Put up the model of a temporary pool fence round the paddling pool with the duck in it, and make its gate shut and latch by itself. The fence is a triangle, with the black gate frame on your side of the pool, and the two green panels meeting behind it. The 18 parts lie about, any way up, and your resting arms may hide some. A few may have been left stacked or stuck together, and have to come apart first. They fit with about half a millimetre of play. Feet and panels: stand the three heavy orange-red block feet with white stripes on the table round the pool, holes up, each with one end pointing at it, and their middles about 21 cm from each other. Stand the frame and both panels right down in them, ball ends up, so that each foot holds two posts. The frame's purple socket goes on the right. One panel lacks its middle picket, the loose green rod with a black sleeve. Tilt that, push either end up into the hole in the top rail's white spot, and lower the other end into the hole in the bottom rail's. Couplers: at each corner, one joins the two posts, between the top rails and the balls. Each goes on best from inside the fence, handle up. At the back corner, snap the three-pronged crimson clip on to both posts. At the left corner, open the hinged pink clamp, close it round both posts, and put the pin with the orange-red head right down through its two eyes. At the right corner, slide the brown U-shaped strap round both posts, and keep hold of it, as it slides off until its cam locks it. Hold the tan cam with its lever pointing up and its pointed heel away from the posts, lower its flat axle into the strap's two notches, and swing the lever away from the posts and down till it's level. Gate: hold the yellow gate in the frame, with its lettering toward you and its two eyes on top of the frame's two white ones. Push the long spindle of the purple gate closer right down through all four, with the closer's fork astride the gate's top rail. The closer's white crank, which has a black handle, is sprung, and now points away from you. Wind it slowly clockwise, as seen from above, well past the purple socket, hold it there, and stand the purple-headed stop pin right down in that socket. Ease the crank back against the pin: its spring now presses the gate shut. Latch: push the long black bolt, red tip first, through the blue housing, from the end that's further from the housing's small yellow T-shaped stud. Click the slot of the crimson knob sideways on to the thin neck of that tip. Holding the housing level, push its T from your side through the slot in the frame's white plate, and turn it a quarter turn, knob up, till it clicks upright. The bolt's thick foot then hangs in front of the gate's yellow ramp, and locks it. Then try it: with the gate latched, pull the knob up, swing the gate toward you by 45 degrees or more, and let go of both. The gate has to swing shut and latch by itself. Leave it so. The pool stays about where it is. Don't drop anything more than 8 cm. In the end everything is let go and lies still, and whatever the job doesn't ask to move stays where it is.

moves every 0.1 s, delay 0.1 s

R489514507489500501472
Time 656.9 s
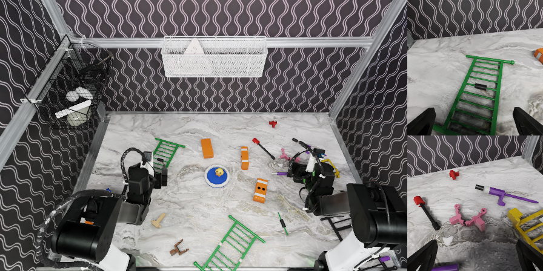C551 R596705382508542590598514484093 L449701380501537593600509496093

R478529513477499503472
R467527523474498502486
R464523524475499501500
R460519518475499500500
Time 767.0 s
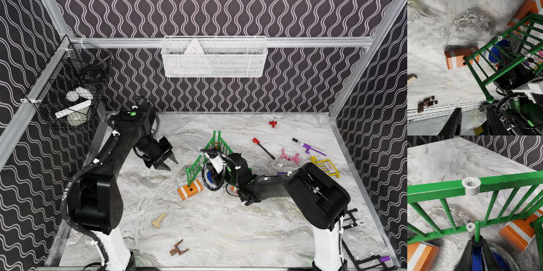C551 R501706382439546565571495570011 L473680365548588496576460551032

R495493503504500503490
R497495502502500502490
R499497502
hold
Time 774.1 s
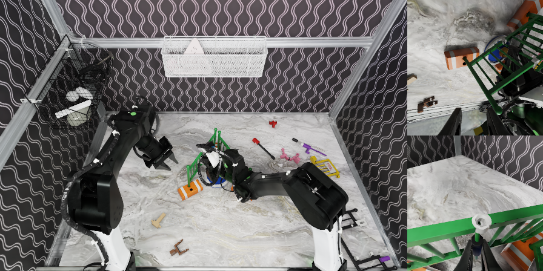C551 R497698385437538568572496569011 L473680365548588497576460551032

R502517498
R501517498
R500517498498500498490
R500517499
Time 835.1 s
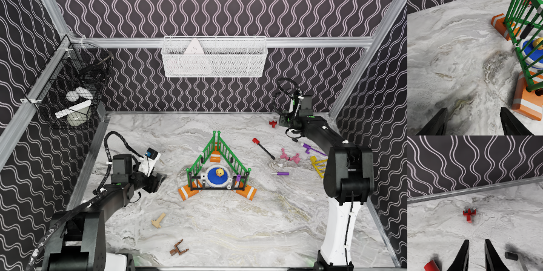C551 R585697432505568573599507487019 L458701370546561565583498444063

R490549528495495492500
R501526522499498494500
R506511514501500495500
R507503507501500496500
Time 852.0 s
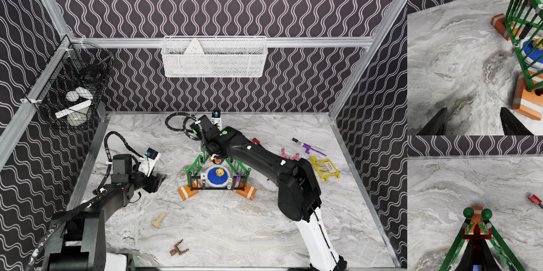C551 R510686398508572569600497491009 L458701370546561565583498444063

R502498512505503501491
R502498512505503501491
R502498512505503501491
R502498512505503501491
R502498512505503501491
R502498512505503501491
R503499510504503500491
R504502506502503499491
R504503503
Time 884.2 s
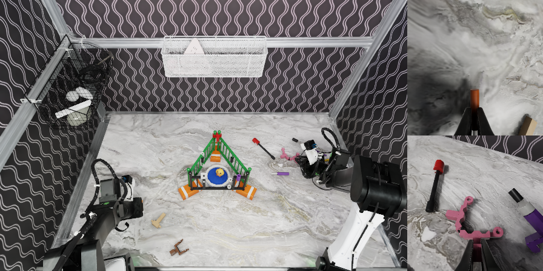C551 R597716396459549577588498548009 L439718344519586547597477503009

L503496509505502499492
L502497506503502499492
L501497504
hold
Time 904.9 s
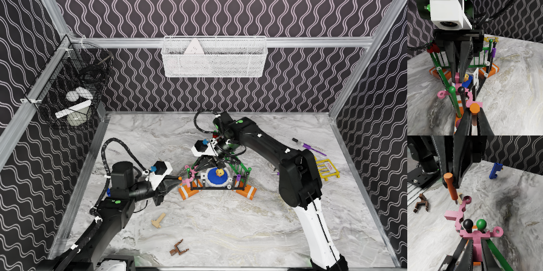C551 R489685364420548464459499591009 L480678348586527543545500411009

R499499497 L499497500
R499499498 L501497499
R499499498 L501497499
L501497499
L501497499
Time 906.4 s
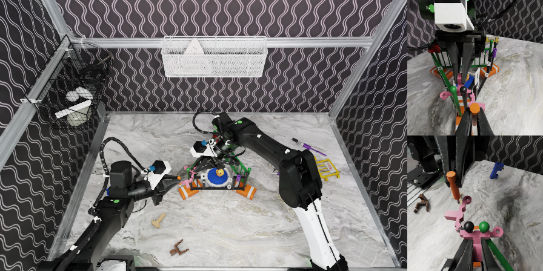C551 R488685363421549464459499591009 L479677348586527543545500411009

L494499519
L493501523
L497501524
L500500524
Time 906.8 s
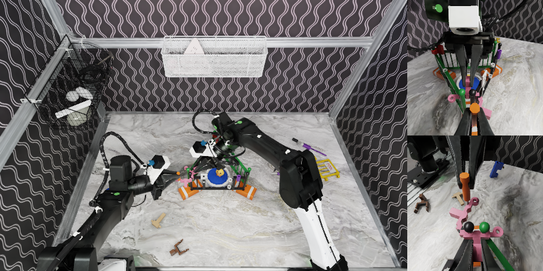C551 R488685363421550465459500591009 L478677354586527542544499410009

L502500522
L504500521
L505500518
L506500517
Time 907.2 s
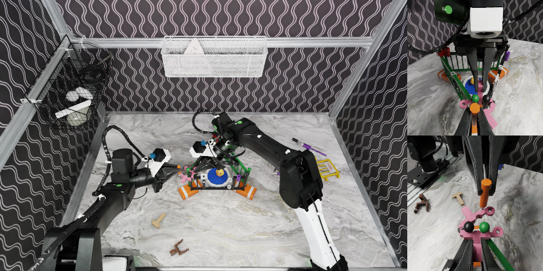C551 R488685363421550465460500591009 L479677360587527542544501410009

L507501514
L507502514
L506502513499497501492
L506502512499497501492
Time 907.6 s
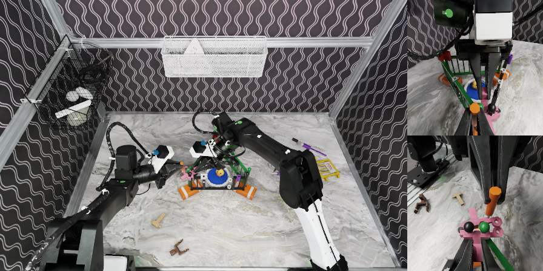C551 R488685363421550465460500591009 L481677362587526542543502410009

L506504510498497501492
L506506508498497501492
L503506507497497500492
L500504505497498501492
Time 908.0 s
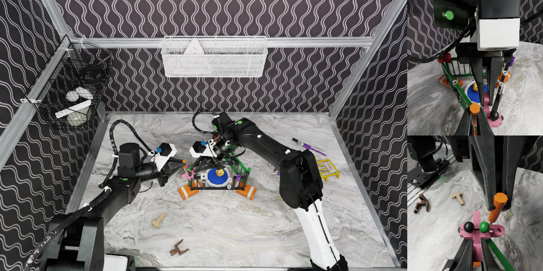C551 R488685363421550465460500591009 L483676363587527542543502410009

L498502504497498501492
L496500503497498501492
L495495503498497501492
L495490503499497501492
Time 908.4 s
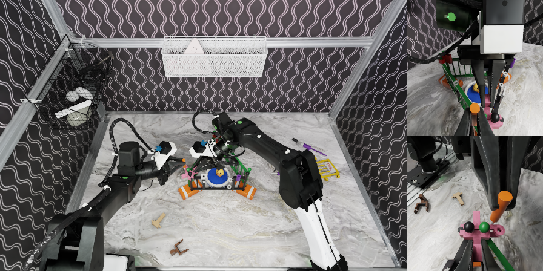C551 R488685363421550465460500591009 L483675364587527542543500410009

L498487504
L501487506501498501492
L503493507501498500492
L505498508
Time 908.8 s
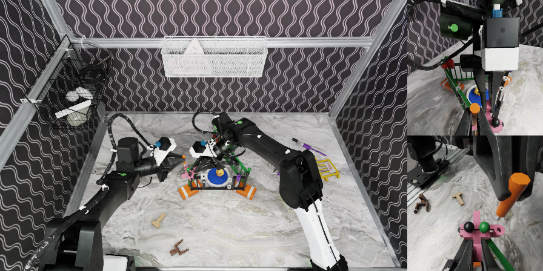C551 R488685363421550465460500591009 L483670365587526542543502410009

L503501507
L502504508
L500508508
L500512507
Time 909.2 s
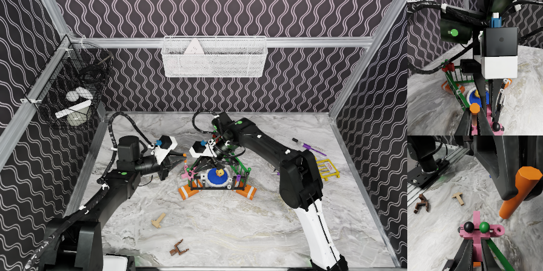C551 R488685363421550465460500591009 L484669365587526542543502410009

L500515505498498501492
L499516504497498501492
L499516503497498501492
L499514502497498501492
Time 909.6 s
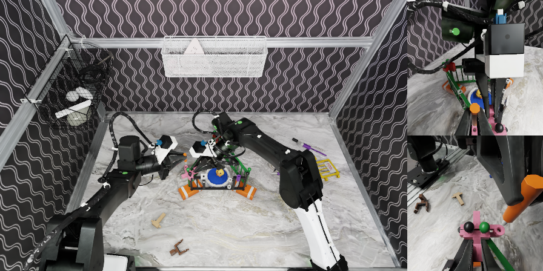C551 R488685363421550465460500591009 L484670366587526542543502410009

L499513501498498501492
L499513501498498501492
L499513501497498501492
L499513501497498501492
L499512501497498501492
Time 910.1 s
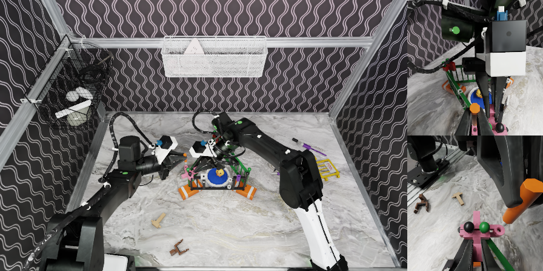C551 R488685363421550465460500591009 L484671366587526542543502410009

L500508501
L500503501
hold
hold
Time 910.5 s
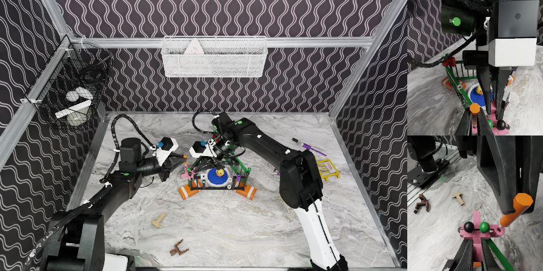C551 R488685363421550465460500591009 L484673367586527543545501410009

hold
hold
L499501501500500499492
L498503502501500498492
L498504502
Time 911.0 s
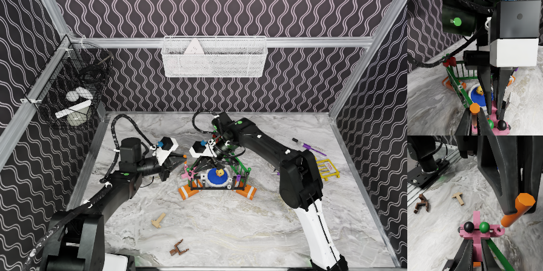C551 R488685363421550465460500591009 L483674367586527544545501411009

L498504501
hold
L499499501
L501501499
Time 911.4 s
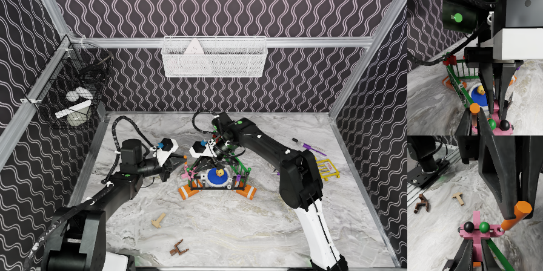C551 R488685363421550465460500591009 L484675367586526544545502411009

L503502497
L501504497
L497505498498500499492
L497505498
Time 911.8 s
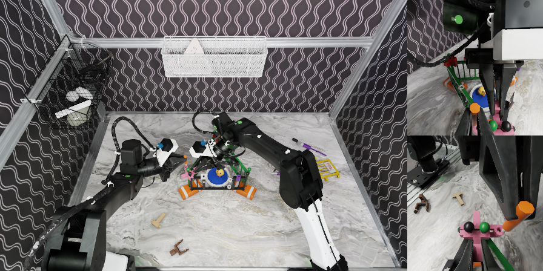C551 R488685363421550465460500591009 L484675368586525544545503411009

L498505498
L499505497
L500505497
L499505497
L499505497
L499505497
L500505497
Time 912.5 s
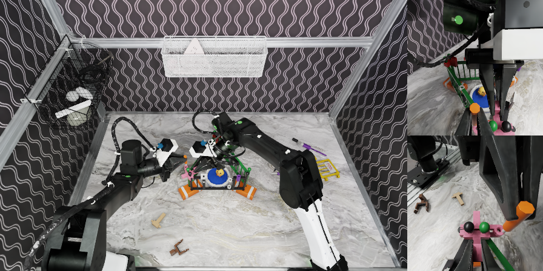C551 R488685363421550465460500591009 L484675368586525544545502411009

L500505497
L499505498
L499505498
L499505499
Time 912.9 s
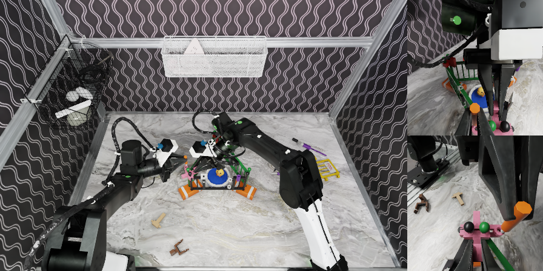C551 R488685363421550465460500591009 L484675367587524543544502410009

L499505499
L499505499
L499505499
L499505499
L499504499
L499504499
L499504499
L500504500
L500503500
L500503500
L500503500
L500503500
L500503500
L500503500
L500503500
L500503500
L500503499
L498499499
L497496498
L497497498
L497499498498500500492
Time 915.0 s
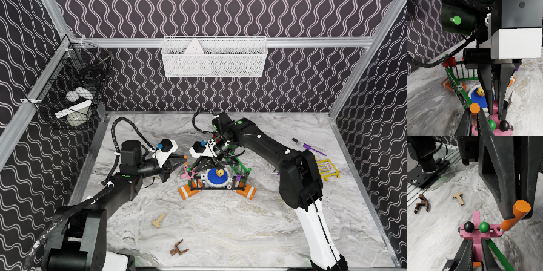C551 R488685363421550465460500591009 L483675367587524543544502410009

L498500499
L497501500
L500502499
L502502498
L501502497
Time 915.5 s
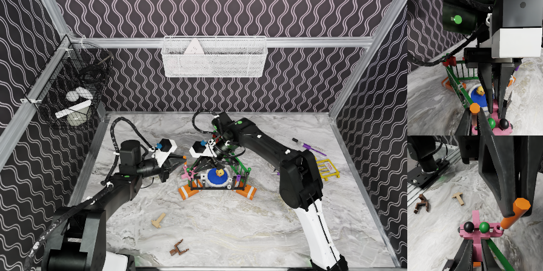C551 R488685363421550465460500591009 L483675367587525543544501410009

L499503497
L497502498
L497502499
L499504498
L501505498
L501505498
L500505498
L500505498
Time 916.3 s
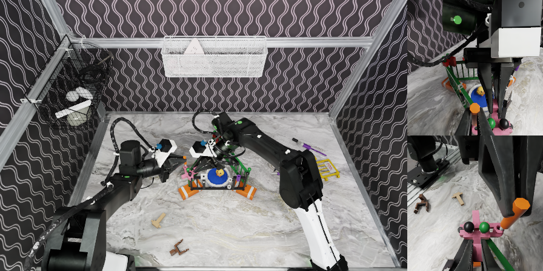C551 R488685363421550465460500591009 L483675367587524543544502410009

L500505498
L500505498
L500505498
L500505498
L501505498
L500505498
L500505498
L500505498
L501505498
L500505498
L498501498
L495496499
L496498499
L497500499
L498501500
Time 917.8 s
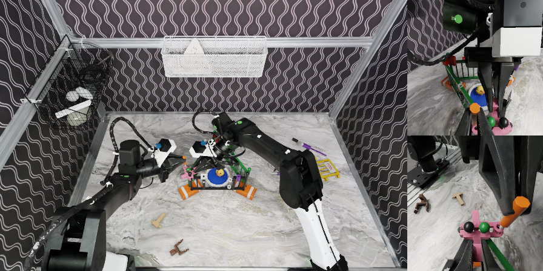C551 R488685363421550465460500591009 L482676367587526543545499411009

L499495503504500499492
L501495502504500500492
L503496500503501500492
L501496500503500500492
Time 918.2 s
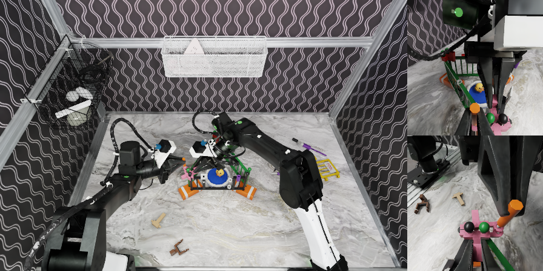C551 R488685363421550465460500591009 L482677366586526543545497411009

L499496500503500500492
L497496501503499500492
L497496501503500500492
L500497501503500500492
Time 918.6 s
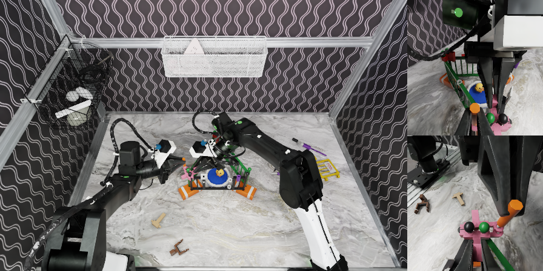C551 R488685363421550465460500591009 L482677366587526543545498411009

L501499500
hold
L501498500
L501498501
hold
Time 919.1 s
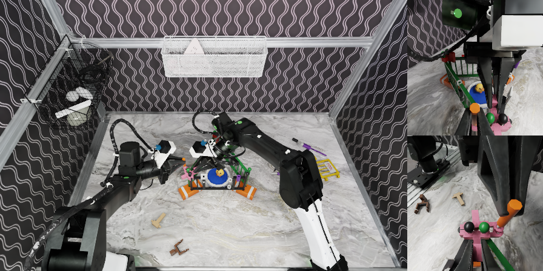C551 R488685363421550465460500591009 L482677366587525543545499411009

hold
L500498501
L500498501
L500498501
L500498501
L500498501
L499498501
L499498501
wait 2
R500499501500500501491 L500495500500501500492
R501498502500500502491 L500492499499501500492
R501498502 L499488497
R501498502 L497485495
R501498502 L494485491502501501492
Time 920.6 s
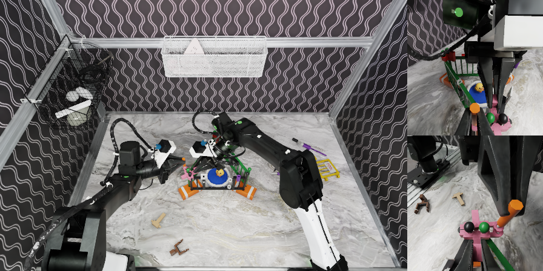C551 R488685363421550465459500591009 L482677366586527543546497411009

R501499502 L492484487503501501492
R501499502 L494476487510503500492
R501498502 L496471489514504499492
R501498502 L499478494514504498492
